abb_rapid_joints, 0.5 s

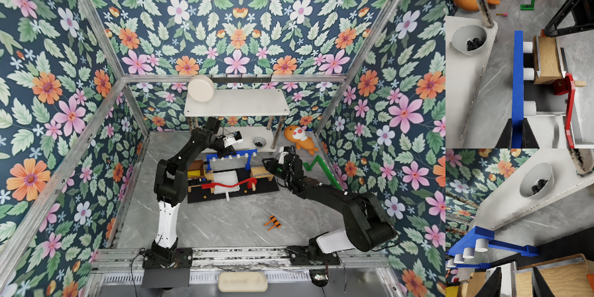R joints 19 84 39 19 -8 47, 394 -148 152, 78 42 -46, -1 -73 -69, 32. L joints -21 122 109 -48 41 50, 435 16 181, 9 -73 -68, -99 -13 0, 11. Camera -125 84 908, 63 -1 -78, -2 -100 0
T_ROB_R: MoveAbsJ [19.1,83.7,38.6,18.7,-8.4,46.7], vmax, fine, tool0;
T_ROB_R: g_MoveTo 32.0;
T_ROB_L: MoveAbsJ [-21.4,121.7,109.0,-48.4,40.7,49.8], vmax, fine, tool0;
T_ROB_L: g_MoveTo 11.2;

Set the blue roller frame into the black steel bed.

T_ROB_R: g_MoveTo 32.4;
T_ROB_L: MoveAbsJ [-21.7,121.6,107.3,-47.1,40.3,49.8], vmax, fine, tool0;
T_ROB_L: g_MoveTo 0.0;
